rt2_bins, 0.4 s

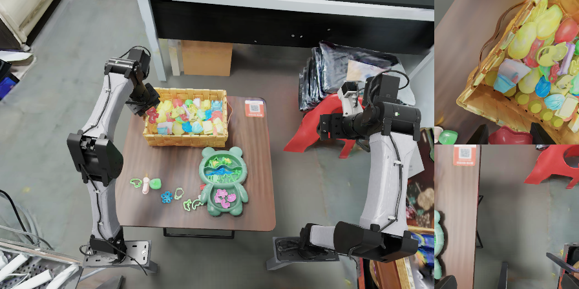R 280 -355 314, 48 0 -88, -2 -100 -1, 92. L 452 217 186, 20 -7 -98, 60 -78 18, 38. Camera -120 9 933, 49 -3 -87, -3 -100 2

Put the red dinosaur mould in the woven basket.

0 128 128 128 128 128 128 0 160 88 79 141 112 65 158
